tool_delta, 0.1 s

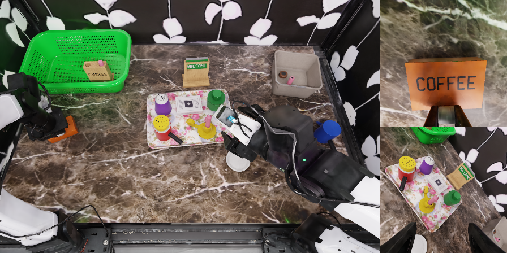R 112 500 265, -44 55 71, 56 -45 70, 65. L -415 677 323, -9 98 18, 89 0 45, 19. Camera 719, 1 89 45, 100 -1 0

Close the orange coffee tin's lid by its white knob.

R500500500500500500501 L502503500500502499487
